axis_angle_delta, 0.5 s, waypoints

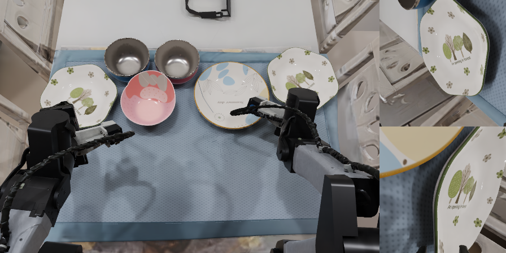R 378 -293 58, 70 -30 -64, 60 -22 76, 26. L 288 235 154, 75 14 -65, -64 -11 -76, 93. Camera -1 0 850, 38 -3 -92, -1 -100 3

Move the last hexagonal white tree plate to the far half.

right position: -3.0 1.1 7.9; rotation: 0.62 0.76 -0.21 1.5; gripper: 9.3
left position: 0.0 0.0 0.0; gripper: 9.3
